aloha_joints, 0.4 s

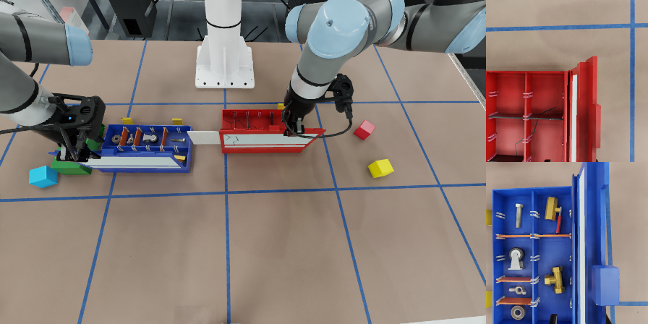R joints 56 -62 105 -108 129 -47, 526 -338 215, -8 0 -100, 100 -3 -8, 45. L joints -44 -130 -105 -69 -123 -143, 469 177 215, -9 0 -100, 100 -2 -9, 43. Camera 803 7 704, -41 7 -91, 5 100 5
[-0.770, -2.274, -1.824, -1.203, -2.155, -2.500, 0.49, 0.985, -1.089, 1.835, -1.890, 2.249, -0.823, 0.51]

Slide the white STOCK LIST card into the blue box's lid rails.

[-0.700, -2.209, -1.952, -1.226, -2.036, -2.592, 0.46, 0.935, -1.172, 1.957, -1.829, 2.169, -0.728, 0.51]
